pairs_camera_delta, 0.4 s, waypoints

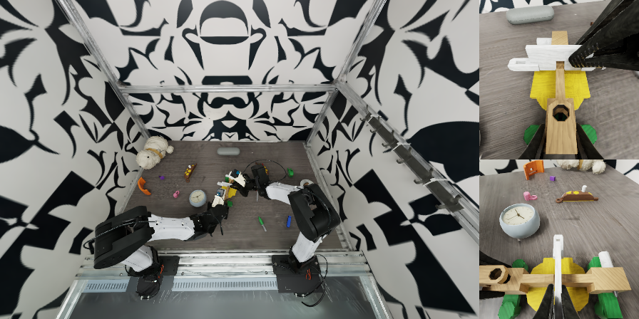R -37 140 803, -84 13 53, 27 -74 61, 6. L -83 212 781, 24 -34 91, 96 22 -17, 26. Camera 801, 1 -63 -78

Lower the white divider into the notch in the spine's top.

R: position x=-2 y=+7 z=+5 rotation rx=-0.5 ry=-0.2 rz=+0.1 grip=-6 | L: rotation rx=+0.0 ry=+0.0 rz=+0.0 grip=-26
